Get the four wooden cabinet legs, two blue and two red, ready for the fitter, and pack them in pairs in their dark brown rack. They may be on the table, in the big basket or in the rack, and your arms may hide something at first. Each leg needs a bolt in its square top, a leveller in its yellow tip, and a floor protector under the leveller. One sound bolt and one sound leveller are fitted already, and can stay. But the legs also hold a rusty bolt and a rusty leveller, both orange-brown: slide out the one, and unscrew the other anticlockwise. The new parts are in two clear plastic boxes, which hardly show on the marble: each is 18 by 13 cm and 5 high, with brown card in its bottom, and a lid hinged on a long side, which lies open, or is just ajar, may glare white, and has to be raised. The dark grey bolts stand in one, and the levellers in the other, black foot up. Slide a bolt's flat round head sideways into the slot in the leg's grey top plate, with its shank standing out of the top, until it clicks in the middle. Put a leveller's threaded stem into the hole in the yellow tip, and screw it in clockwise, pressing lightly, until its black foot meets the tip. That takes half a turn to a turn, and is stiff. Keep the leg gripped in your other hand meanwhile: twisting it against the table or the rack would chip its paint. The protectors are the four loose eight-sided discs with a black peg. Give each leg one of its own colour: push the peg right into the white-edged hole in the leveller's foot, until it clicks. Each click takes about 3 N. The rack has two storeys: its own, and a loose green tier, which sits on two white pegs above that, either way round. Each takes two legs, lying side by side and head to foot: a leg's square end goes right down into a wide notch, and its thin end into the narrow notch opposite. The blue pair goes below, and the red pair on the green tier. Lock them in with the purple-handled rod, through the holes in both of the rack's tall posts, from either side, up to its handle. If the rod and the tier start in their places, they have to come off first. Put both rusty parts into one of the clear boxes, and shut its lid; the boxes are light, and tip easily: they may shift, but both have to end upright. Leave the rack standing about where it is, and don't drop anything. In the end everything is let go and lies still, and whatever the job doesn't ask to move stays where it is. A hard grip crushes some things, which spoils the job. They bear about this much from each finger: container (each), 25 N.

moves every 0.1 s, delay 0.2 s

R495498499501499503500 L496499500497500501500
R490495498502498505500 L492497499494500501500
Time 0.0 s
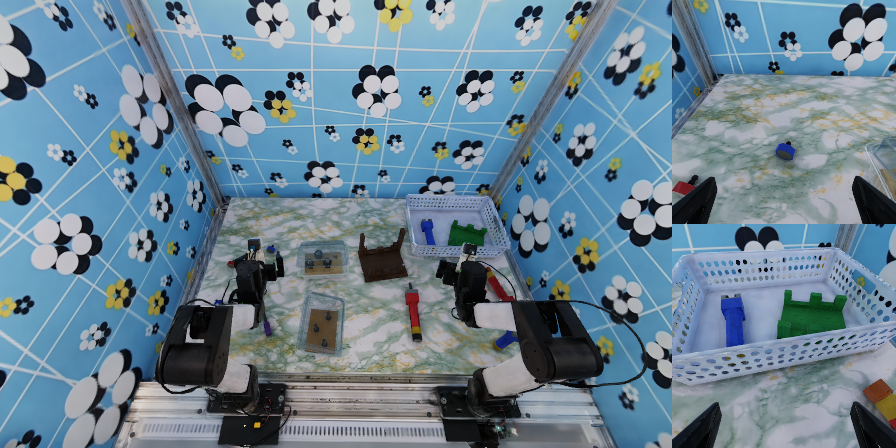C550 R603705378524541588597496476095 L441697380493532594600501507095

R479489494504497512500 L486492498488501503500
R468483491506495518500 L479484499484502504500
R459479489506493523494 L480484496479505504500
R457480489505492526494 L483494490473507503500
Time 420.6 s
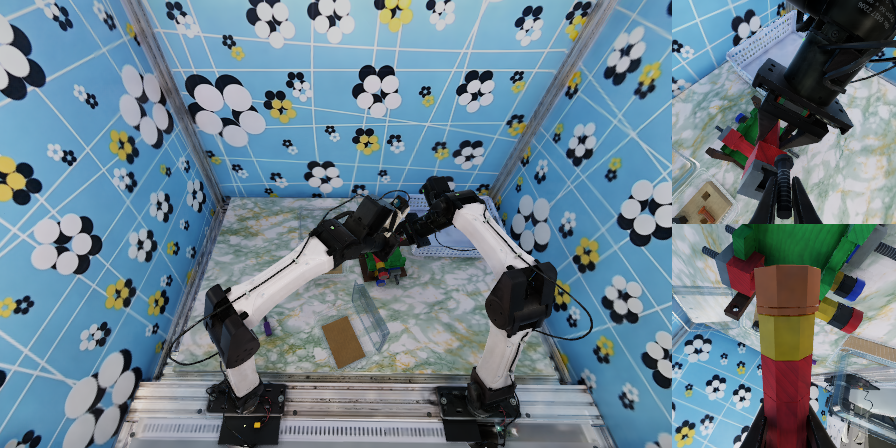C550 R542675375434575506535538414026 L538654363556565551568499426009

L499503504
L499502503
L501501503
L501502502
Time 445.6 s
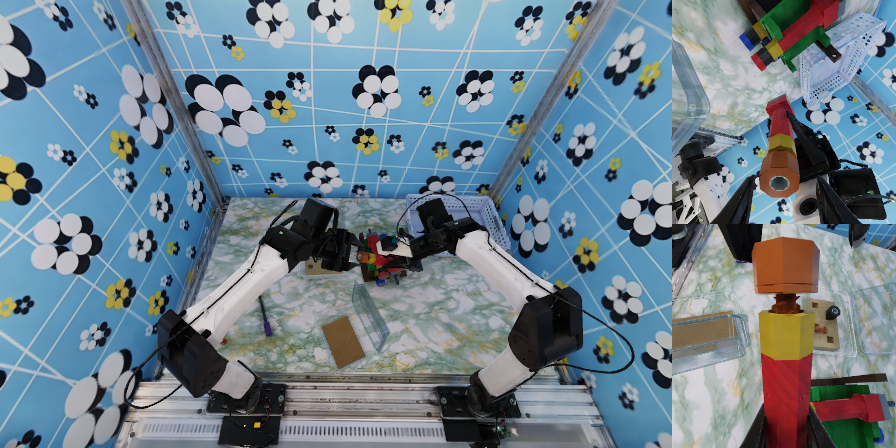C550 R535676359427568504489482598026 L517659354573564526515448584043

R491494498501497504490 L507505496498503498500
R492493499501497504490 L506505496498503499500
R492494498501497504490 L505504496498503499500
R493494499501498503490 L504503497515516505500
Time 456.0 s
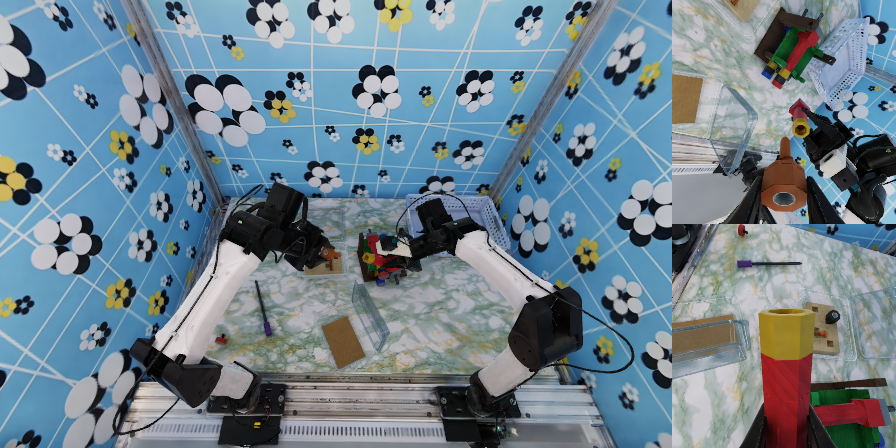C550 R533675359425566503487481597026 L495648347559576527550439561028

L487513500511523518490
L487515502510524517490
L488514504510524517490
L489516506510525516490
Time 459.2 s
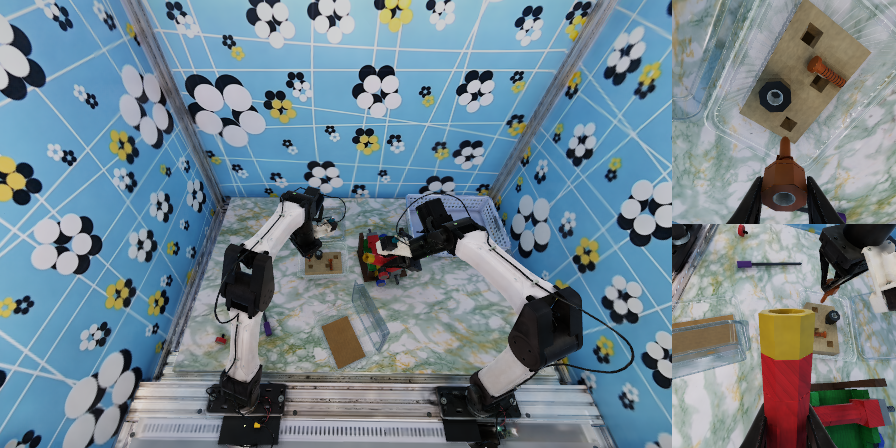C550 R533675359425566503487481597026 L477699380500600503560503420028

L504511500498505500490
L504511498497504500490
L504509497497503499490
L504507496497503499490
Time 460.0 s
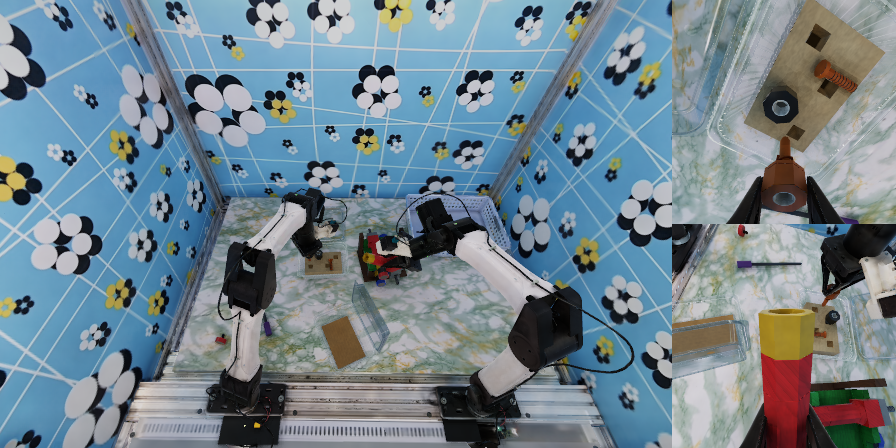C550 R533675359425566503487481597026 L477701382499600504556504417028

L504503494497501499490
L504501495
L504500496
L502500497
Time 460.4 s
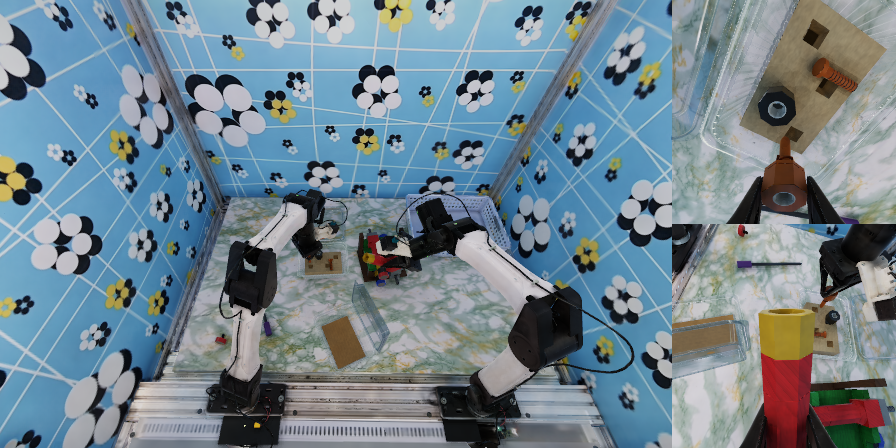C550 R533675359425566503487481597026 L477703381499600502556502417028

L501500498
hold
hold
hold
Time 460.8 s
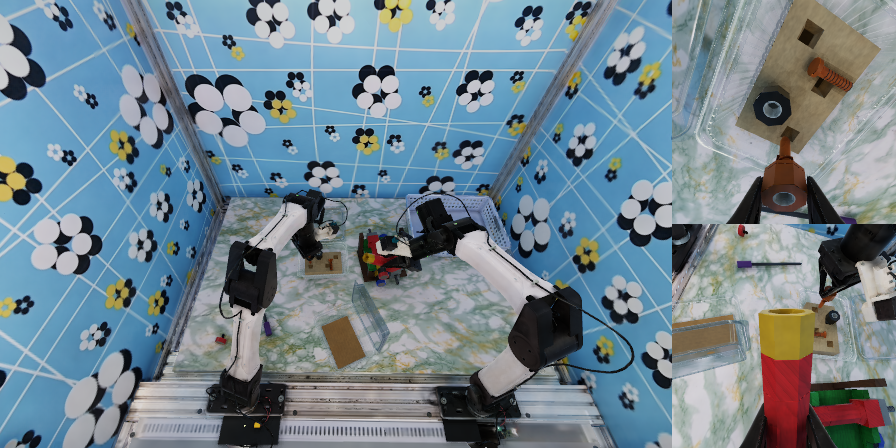C550 R533675359425566503487481597026 L477703381499600501556501417028

L500501499
L501502498499500501490
L501503497498501501490
L502503497498501502490
L502503497
L502503499
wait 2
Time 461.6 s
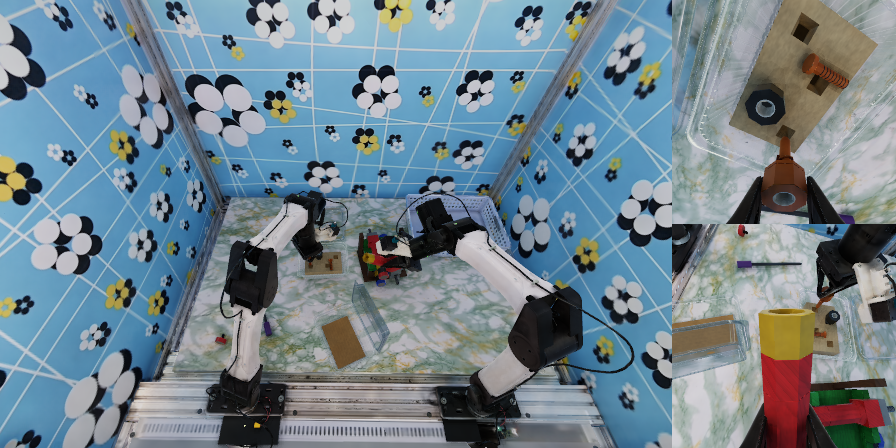C550 R533675359425566503487481597026 L478703380499600499555500416028

hold
hold
hold
L500498502
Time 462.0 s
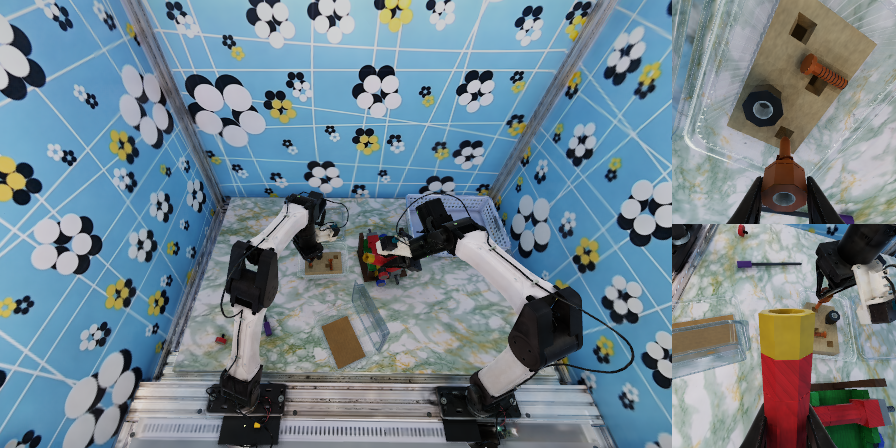C550 R533675359425566503487481597026 L478704379498600498555500416028

L500498502
L500498502
hold
hold
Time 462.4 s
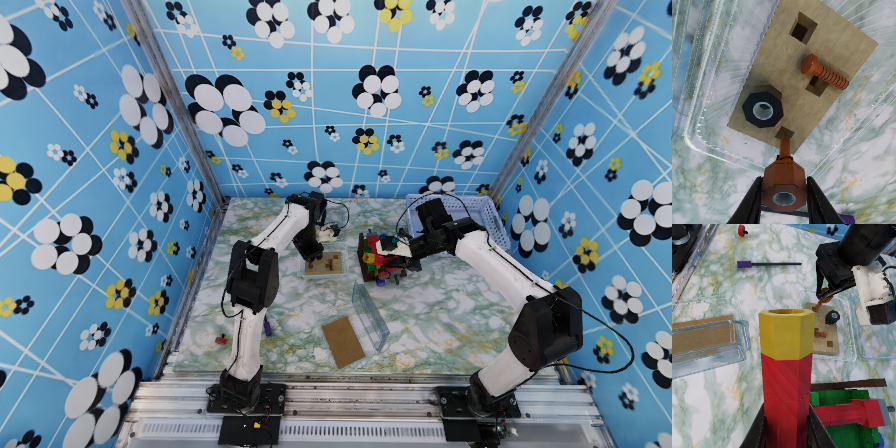C550 R533675359425566503487481597026 L478704380498600499555500416028

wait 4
L500501500
L500503499499500500490
L500505499
L500507499498500501490
L500509499497500501490
L500509499497500501490
L499508498
L499504498
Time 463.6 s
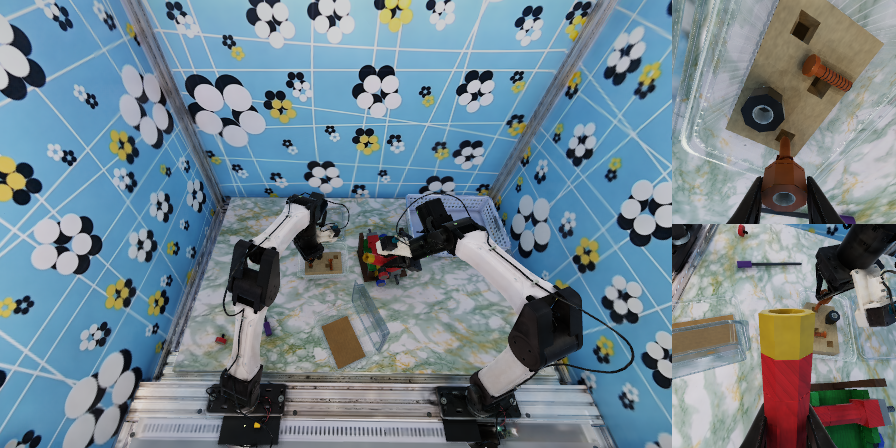C550 R533675359425566503487481597026 L478706380497600497555499416028

L499503498499500500490
L499503498
L499503498
L499504498
L499505498
L500508499
L500510499
L500512500500500500490
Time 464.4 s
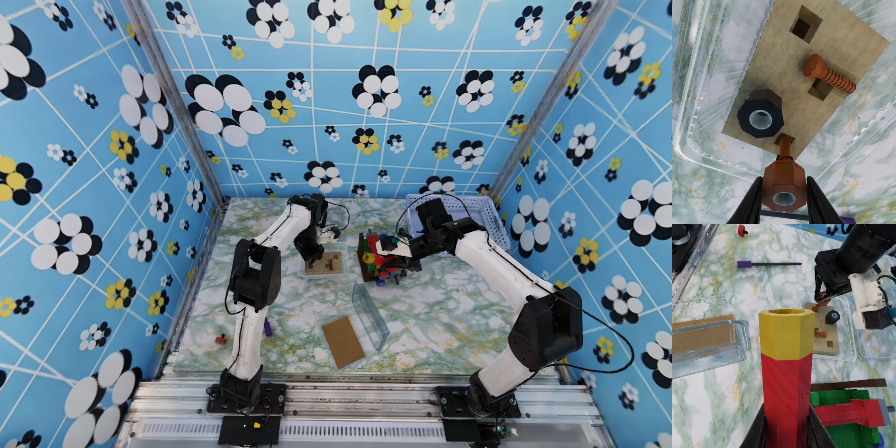C550 R533675359425566503487481597026 L478707380497600496555499416028

L500514499
L500512500
L501511501501499500490
L501511502
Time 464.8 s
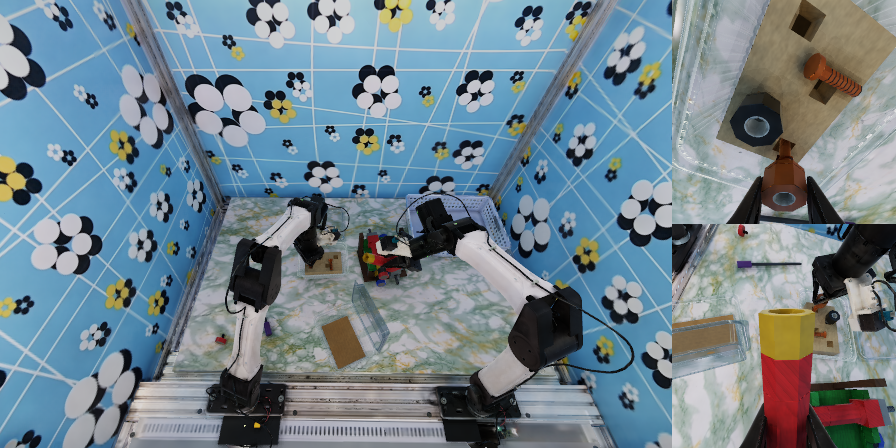C550 R533675359425566503487481597026 L478710379496600496555498416028

L500510500
L500509500
L500506501
L500505500
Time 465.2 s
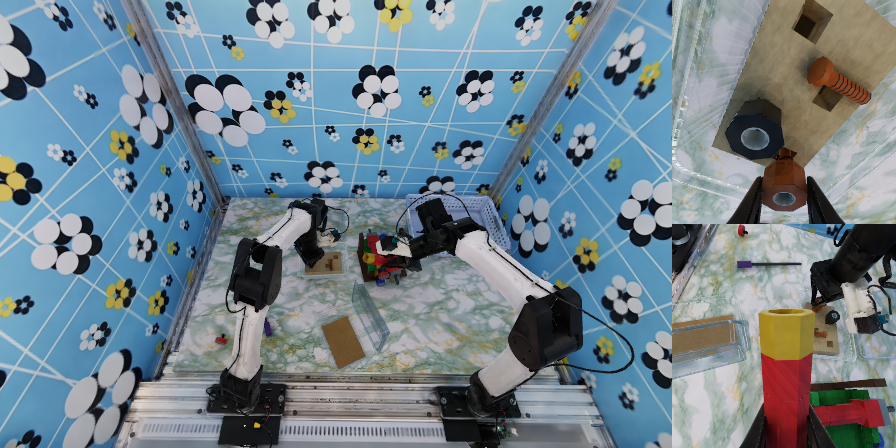C550 R533675359425566503487481597026 L478712380497600497555499417028

L500504500
L500504499
L499504499
L499504499
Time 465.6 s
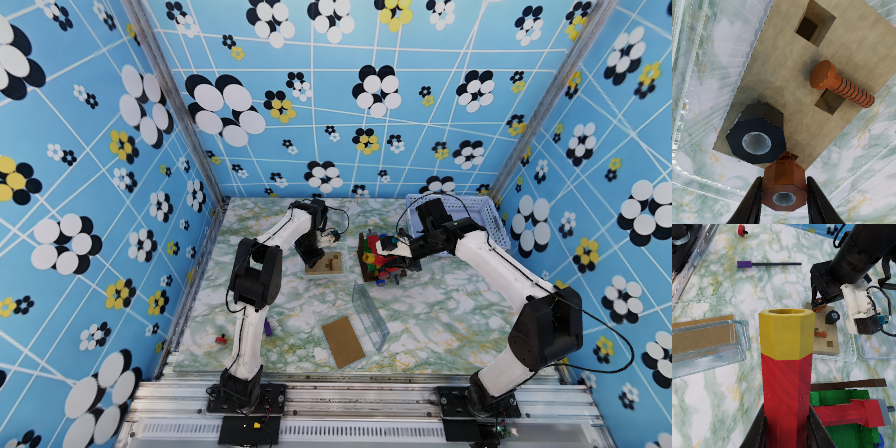C550 R533675359425566503487481597026 L478712380497600497555499417028

L499504499
L500503499
L499503499
L500503499
L499503499
L500500500
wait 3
L500500500500500500514
L500500500500500500514
L500500500500500500513
hold
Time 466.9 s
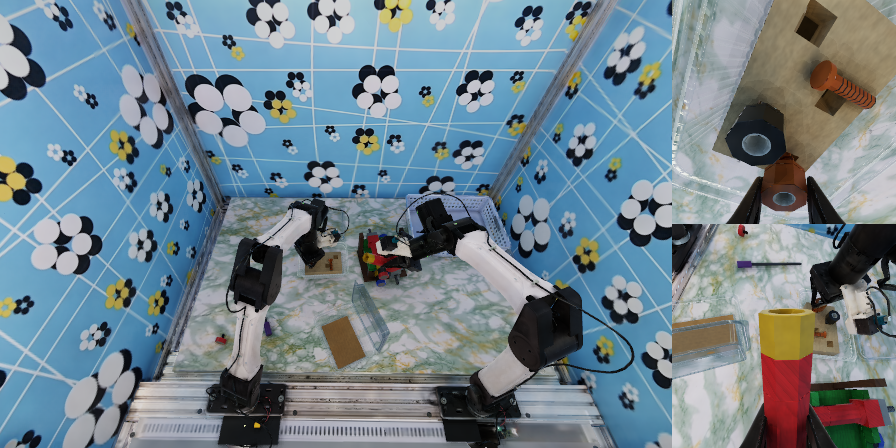C550 R533675359425566503487481597026 L478713380497600497555500417040

L500498501
L500497501
L500491500
L500486500
L501471501501499499500
L503457504502498499500
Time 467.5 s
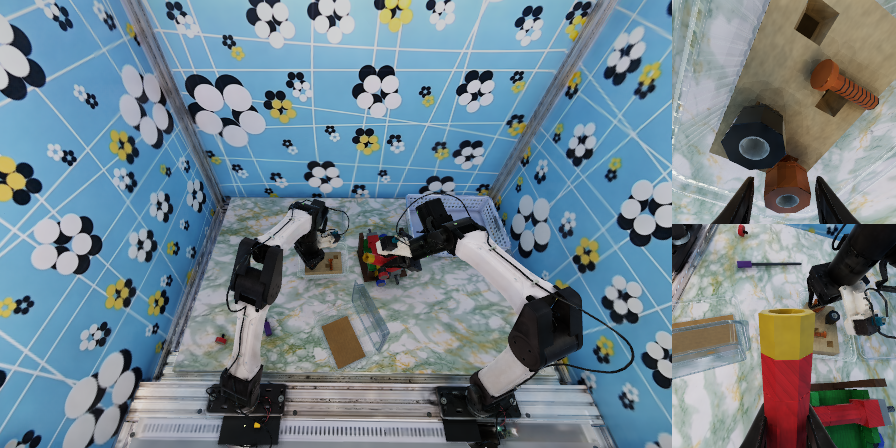C550 R533675359425566503487481597026 L478713380496600496555499417041

L508460510503495498500
L511472510502493498500
L511489507499492499500
L510498504497493500500
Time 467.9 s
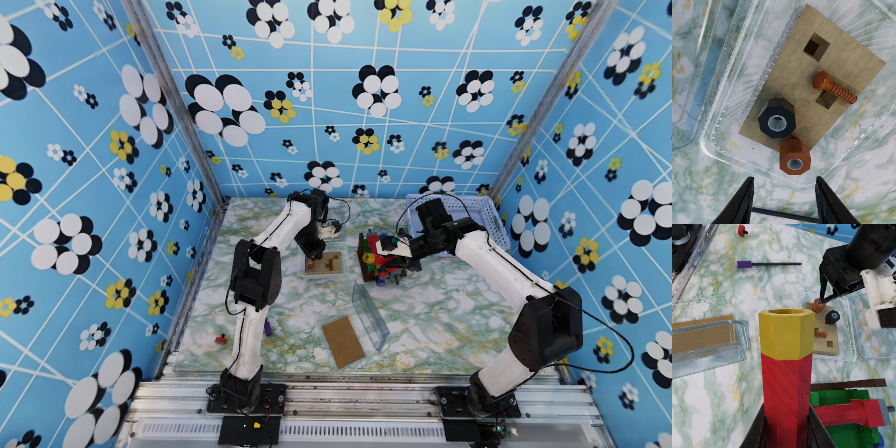C550 R533675359425566503487481597026 L480701384499600503558503419041

L507498502497494499500
L506496503499495499500
L505495504499496498500
L507497505500497498500
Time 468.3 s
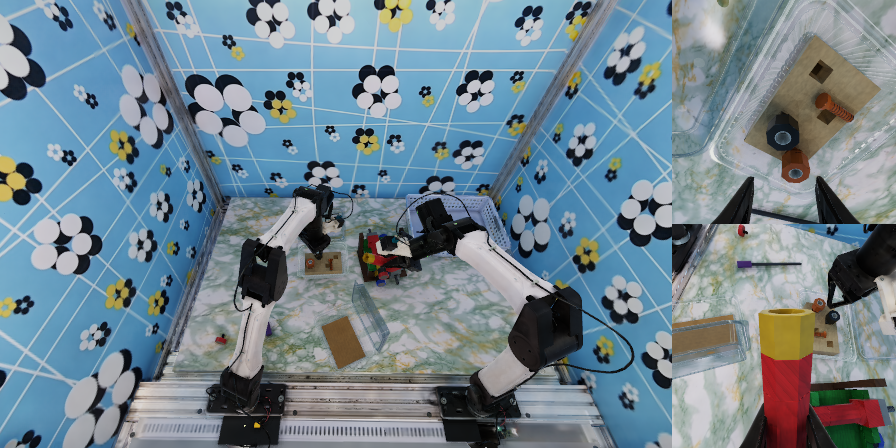C550 R533675359425566503487481597026 L483702386498600500563502422041

L507500505500497498500
L508501504499498498500
L507499504
L505497503
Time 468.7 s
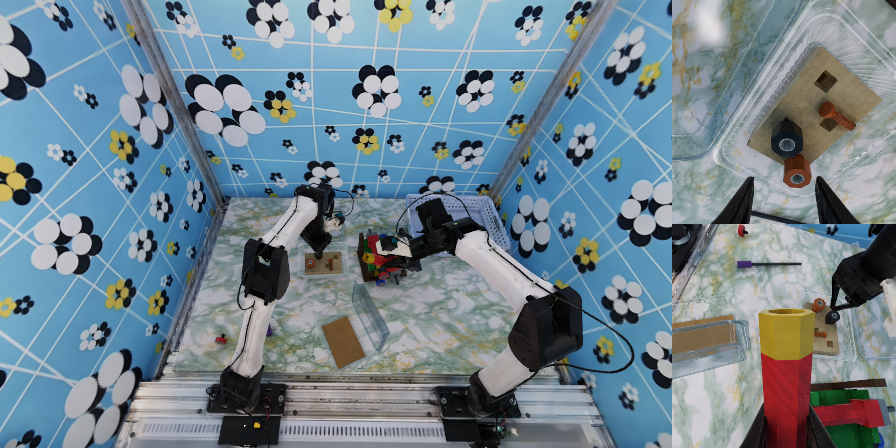C550 R533675359425566503487481597026 L484702388498600501565502424041

L504496499
L503495499
L503495499
L503495500
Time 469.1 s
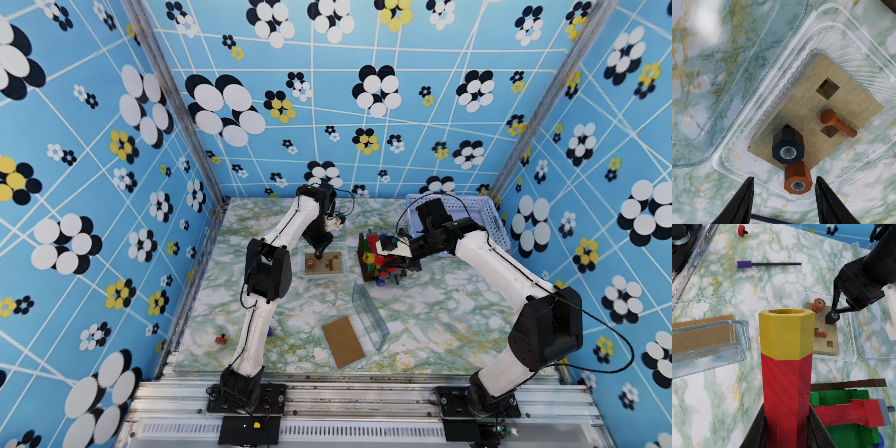C550 R533675359425566503487481597026 L484703389497600500566502424041

L503497500
L502497500
hold
hold
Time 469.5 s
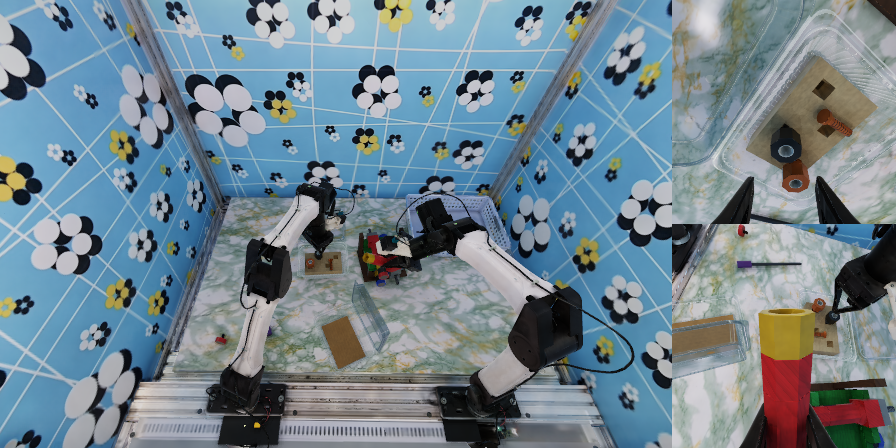C550 R533675359425566503487481597026 L485702389499600500566501425041

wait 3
L500503500
L500506500
L500513500
L500519500
L500516501
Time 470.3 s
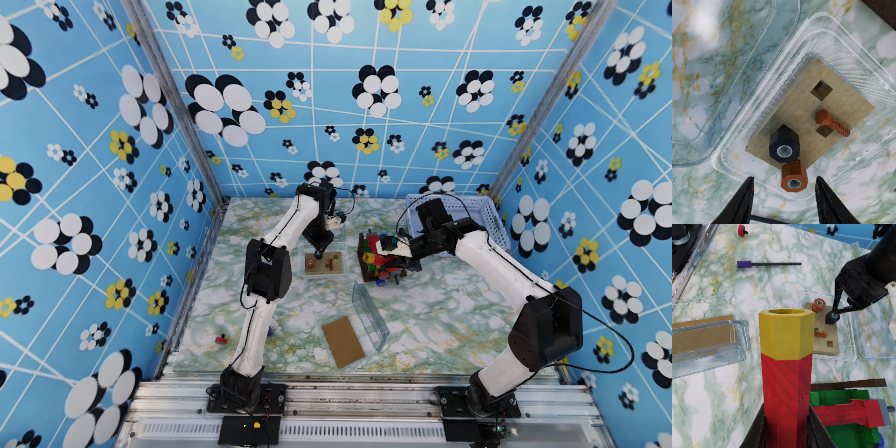C550 R533675359425566503487481597026 L485703389499600500566500425041

L501512503
L501509504503499500500
L501510502
L501506502
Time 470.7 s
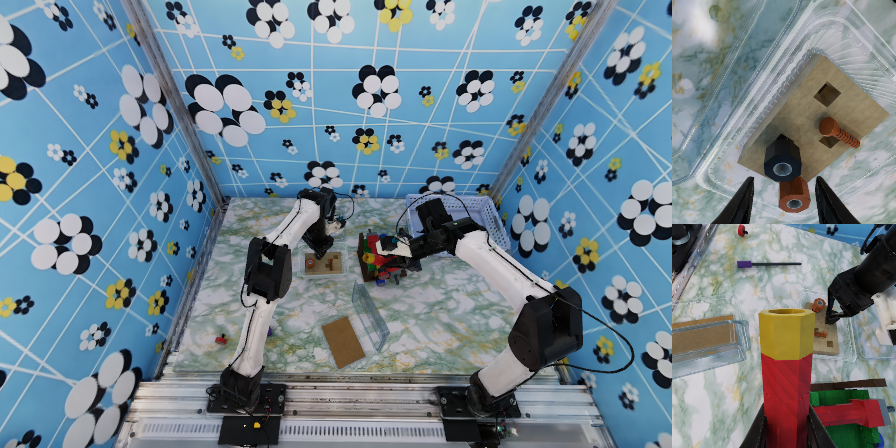C550 R533675359425566503487481597026 L485709388499600498566499425041

L500506502
L499506502
L499507501
L499505502
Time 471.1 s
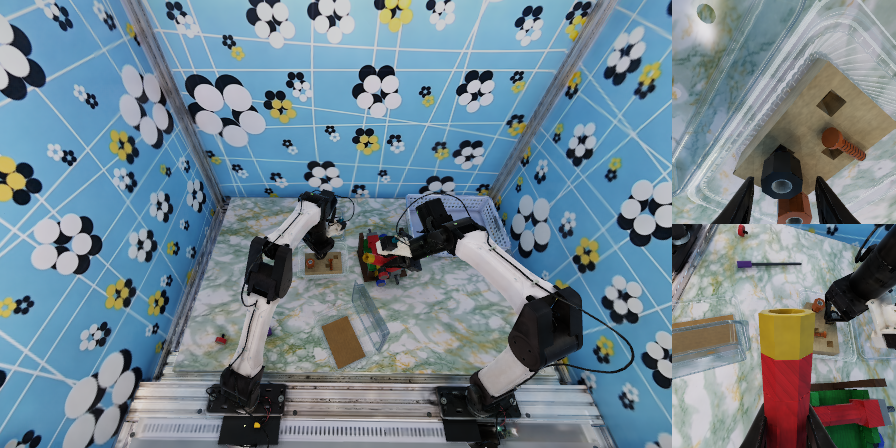C550 R533675359425566503487481597026 L485711388499600498566499425041

L499504502
L499502501
L498501500
hold
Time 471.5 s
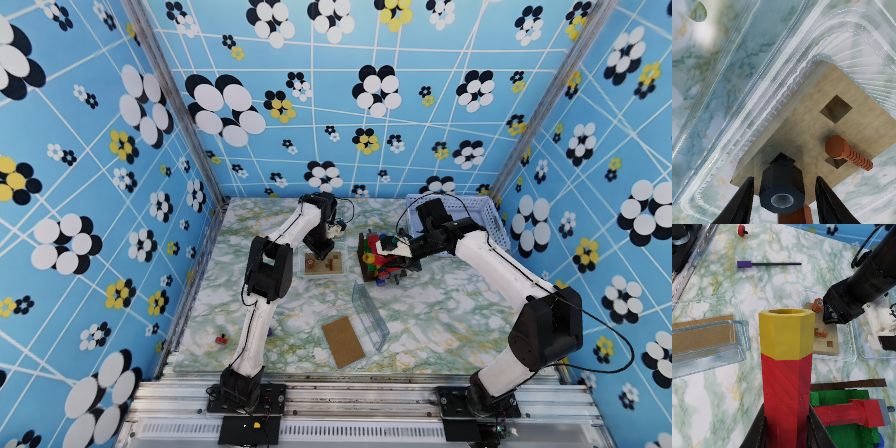C550 R533675359425566503487481597026 L486713388499600499566500425041

hold
L498499500
L498498500
L499496502502500500460
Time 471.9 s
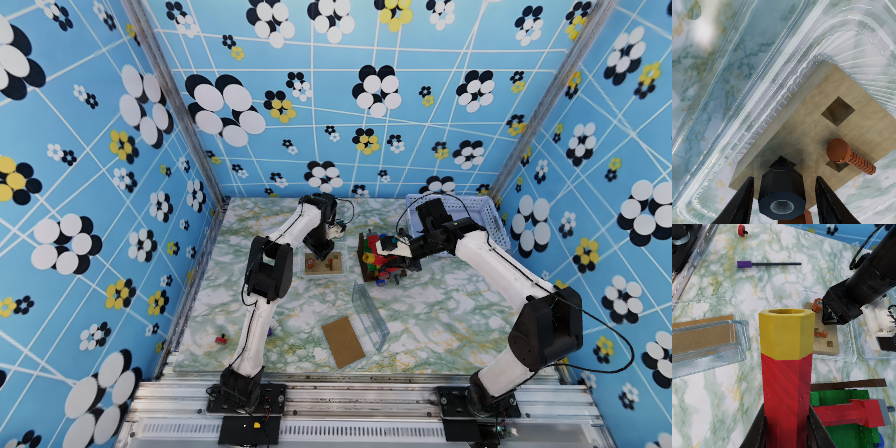C550 R533675359425566503487481597026 L485714388499600498566499425041

L499495502502501500460
L500493502502500500473
L500494501502500500473
L500494501502501499473
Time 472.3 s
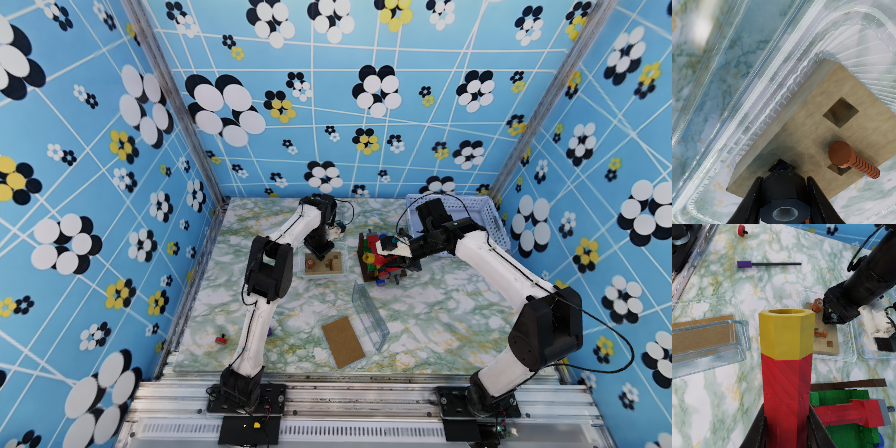C550 R533675359425566503487481597026 L485715388499600499566500425028

L500494501
L500496501
hold
hold
hold
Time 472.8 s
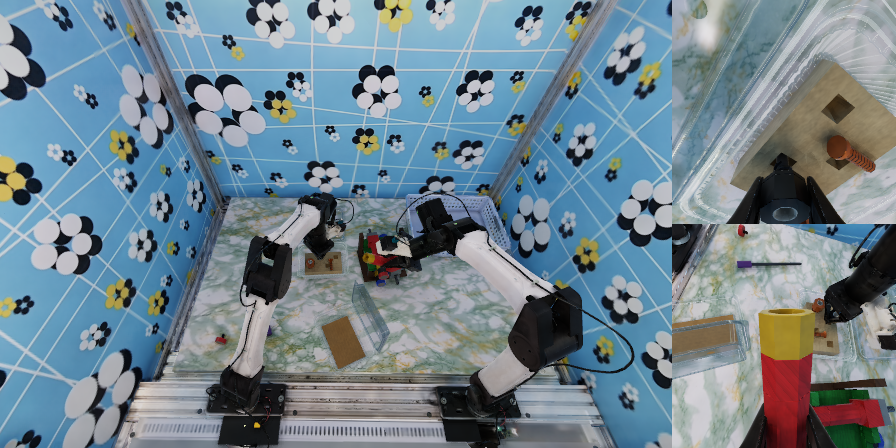C550 R533675359425566503487481597026 L485713389499600500566501425028

hold
L499497499
L499493499
L498483497
L496472495
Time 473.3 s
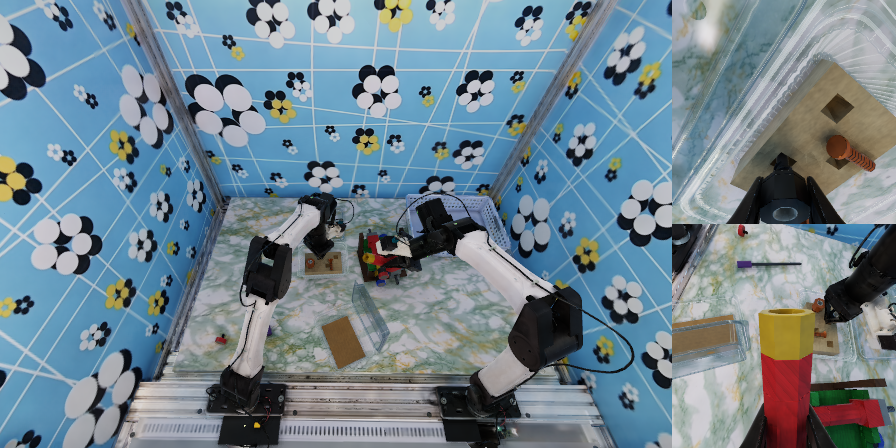C550 R533675359425566503487481597026 L485713389499600501566501425028

L496462494500499500490
L496457494501498499490
L498454489501495496490
L499455484500493493490
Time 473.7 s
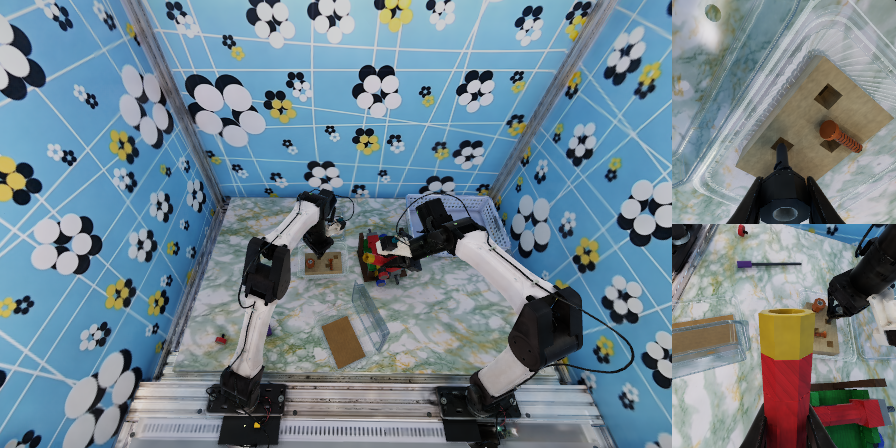C550 R533675359425566503487481597026 L485705388500600502566502424028

L502449478500490488490
L506443475501487484490
L510438468501486480490
L513438462499485478490
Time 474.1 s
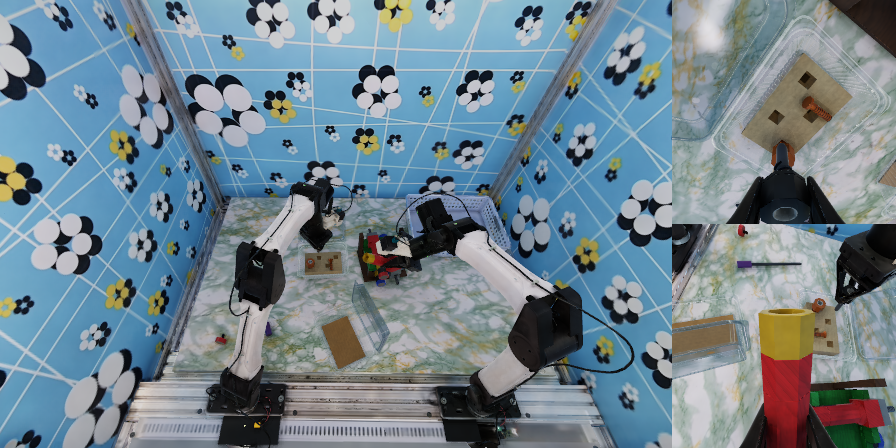C550 R533675359425566503487481597026 L486690384508600506570499428028

L518442457497486476490
L521447457496487475490
L527452455494489474490
L530453455493490473490
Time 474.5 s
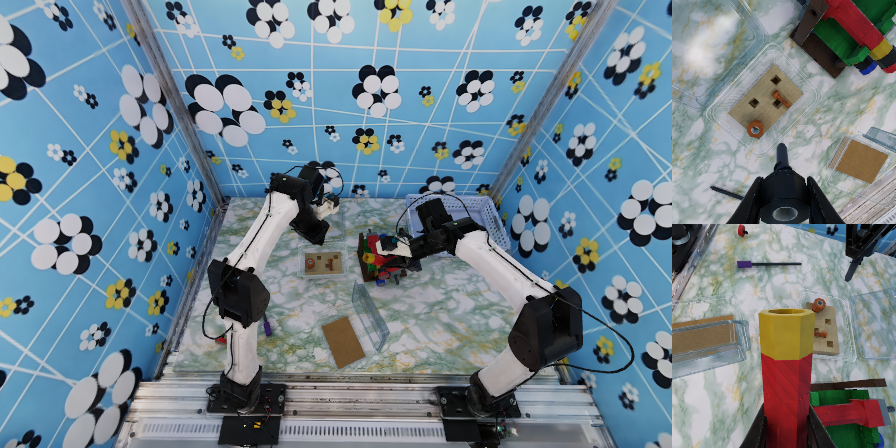C550 R533675359425566503487481597026 L489666371530594514577485438028

L536459456492493472490
L541464457491496471490
L540477468492498474490
L537486480493499478490
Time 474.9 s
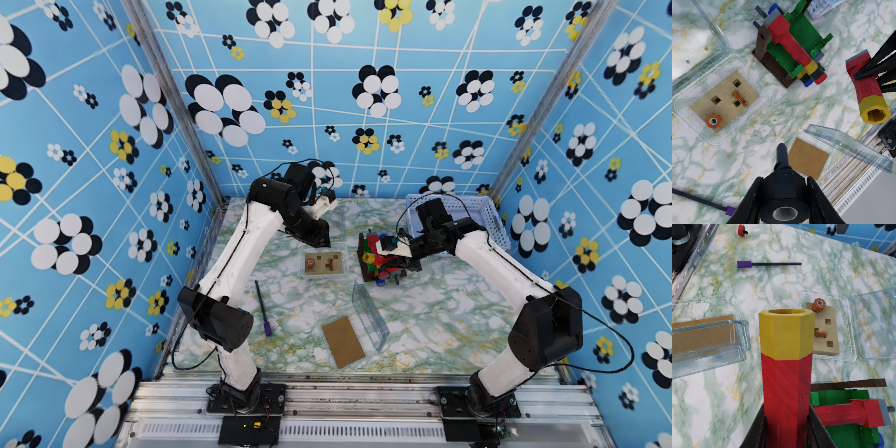C550 R533675359425566503487481597026 L495654358548586514575467443028

L532493490494500482490
L526496497495500486490
L522498500497501489490
L519498501498501490490
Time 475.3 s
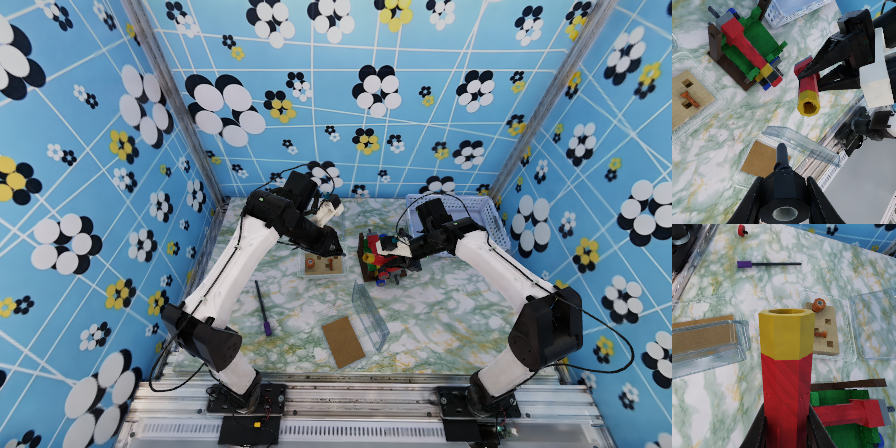C550 R533675359425566503487481597026 L503652351561578510569452446028

L518499500499502491490
L517499500499502492490
L516499500499502493490
L515500501499502493490
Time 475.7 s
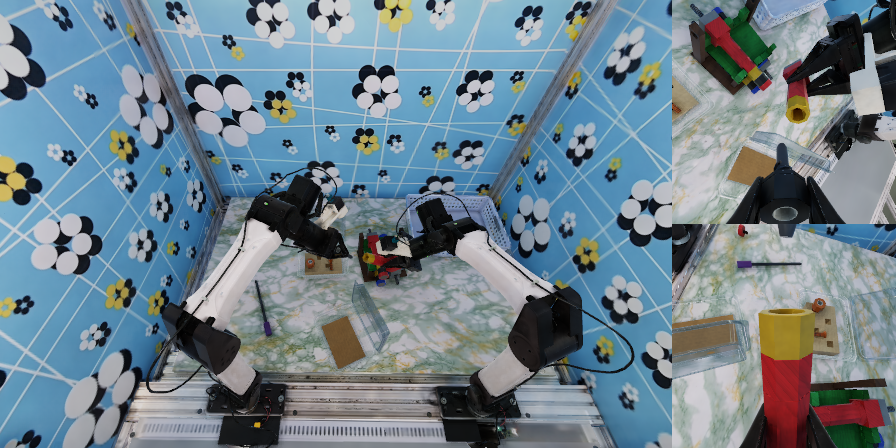C550 R533675359425566503487481597026 L506653351565575508567448447028

L515501501499501493490
L512499502499501494490
L511497502500501495490
L509495502500501495490
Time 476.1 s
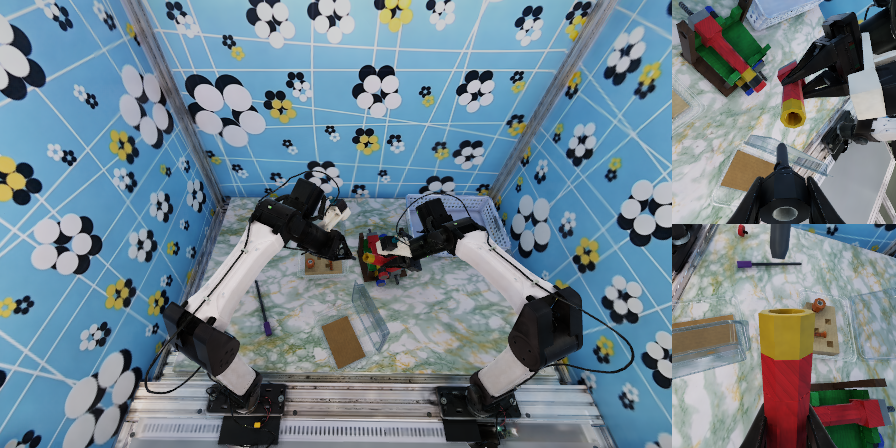C550 R533675359425566503487481597026 L508655350567574507565446447028

L508496502500501496490
L508496501499501496490
L507497500499501496490
L506497500499501497490
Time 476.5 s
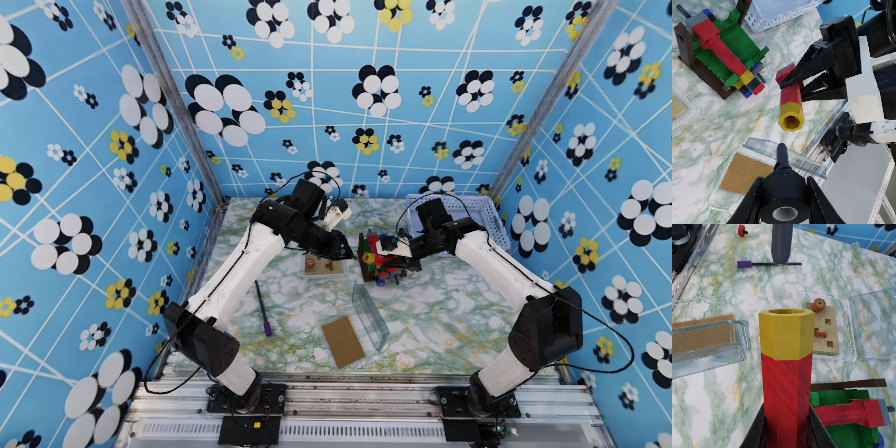C550 R533675359425566503487481597026 L509654351568573508565445447028

L505499501
L503500501
L502501502
L501501502
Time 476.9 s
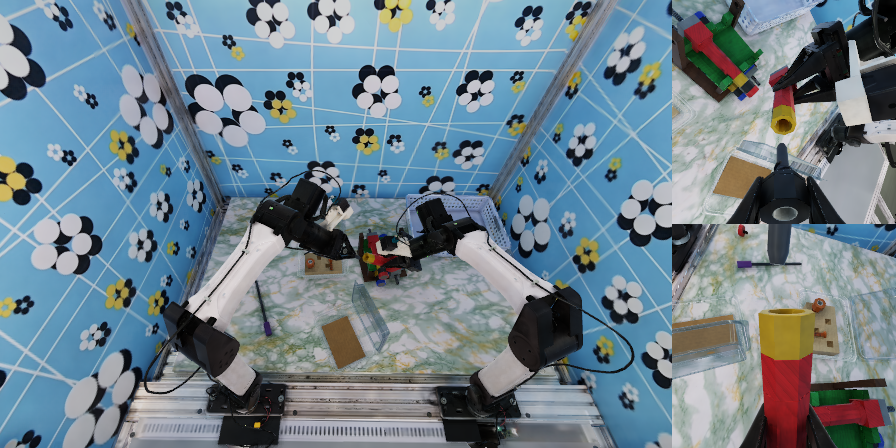C550 R533675359425566503487481597026 L510653350570571507562443446028

L500502502
L500502502
L500502502
L500502502
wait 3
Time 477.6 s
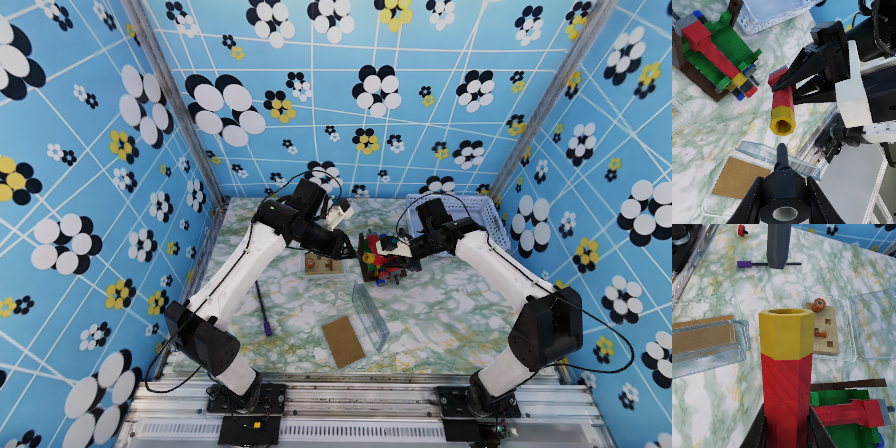C550 R533675359425566503487481597026 L511654351570571506563443447028

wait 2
L501500501
L502501501
L504503502500501499490
L506505502
L506505502
L506505500
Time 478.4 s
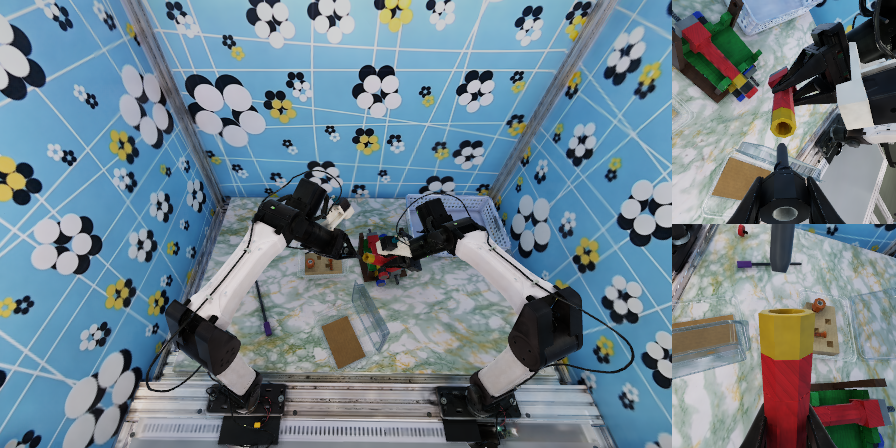C550 R533675359425566503487481597026 L511654351570571507562443446028

L505506500
L504506499
L503506499
L502506498
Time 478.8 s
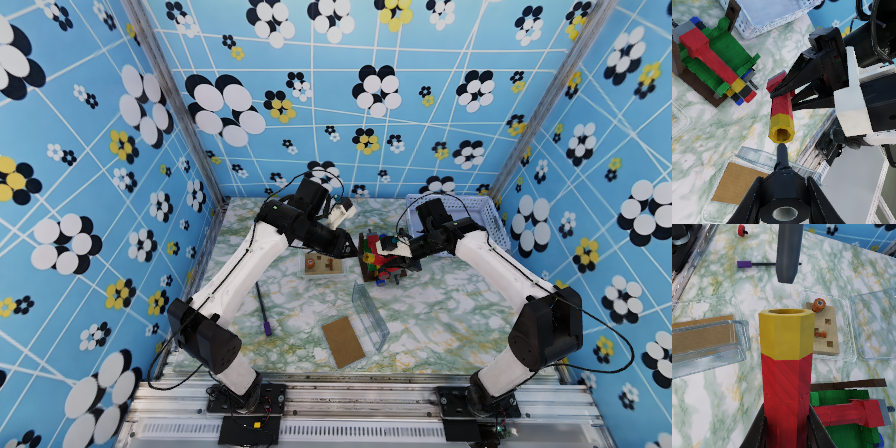C550 R533675359425566503487481597026 L512654352571570507561443445028

L502506498
L502506498
L501506498
L501507498
L500506499
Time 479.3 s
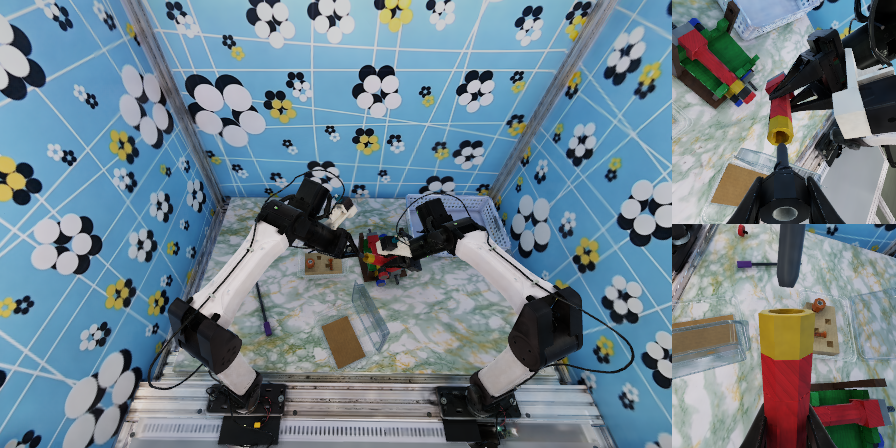C550 R533675359425566503487481597026 L513654352571570507561443445028

L500503499
hold
hold
hold
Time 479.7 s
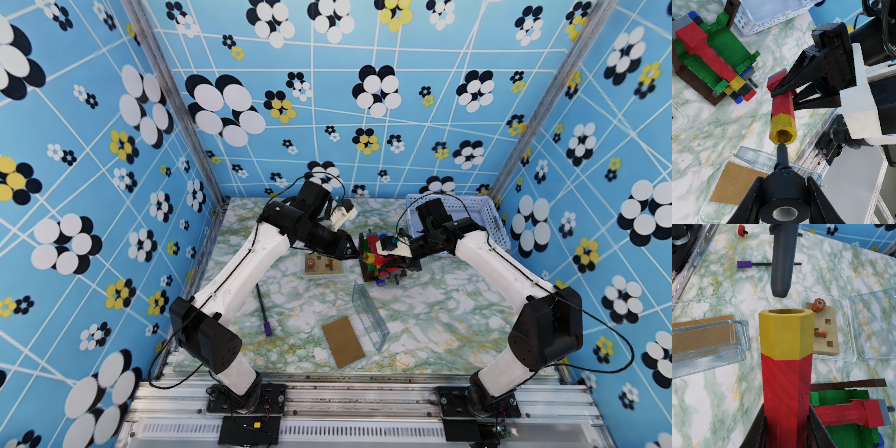C550 R533675359425566503487481597026 L513655352571570506562442446028

L500500500
L501501500
L502501500
L503502501499501500490
L504503501
L504504502
L504501502
L504500501
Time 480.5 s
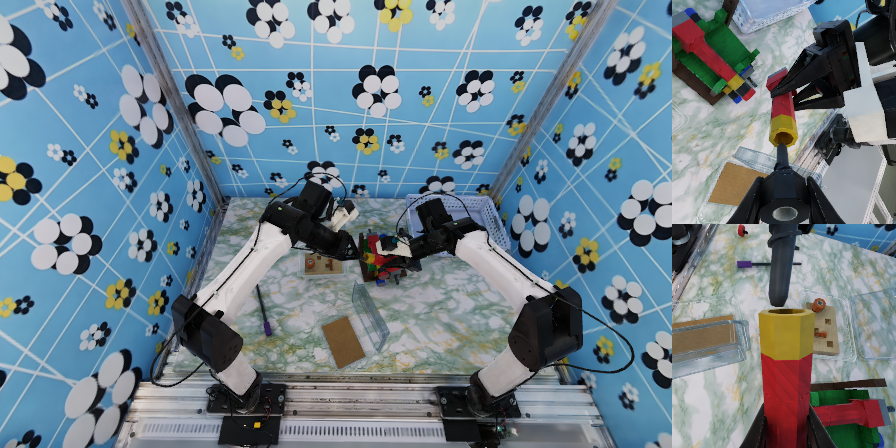C550 R533675359425566503487481597026 L514657352571571504561442447028

L504501502
L504501502
L503502501
hold
